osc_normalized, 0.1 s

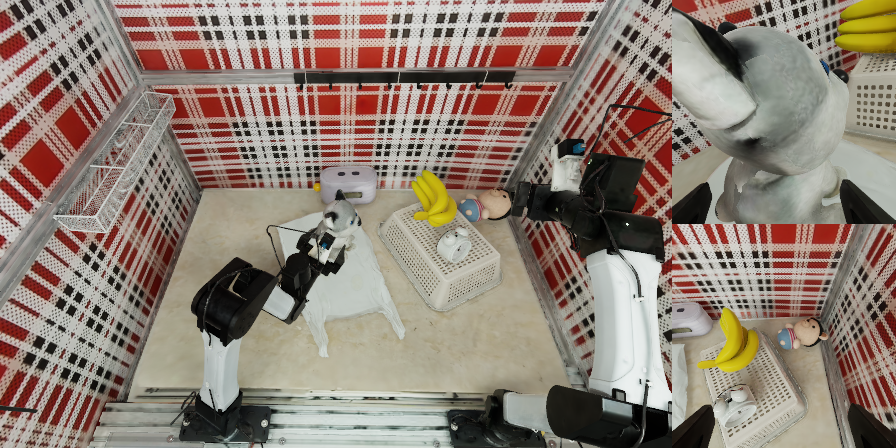R 374 -366 395, 83 -6 -55, -7 -100 1, 94. L 448 81 122, 91 -41 -9, -41 -85 -32, 94. Camera -104 40 893, 62 2 -78, 2 -100 -1

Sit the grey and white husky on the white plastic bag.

[0.000, 0.000, 0.000, 0.000, 0.000, 0.000, -0.99, -0.072, 0.031, 0.064, -0.032, 0.047, 0.007, -1.00]
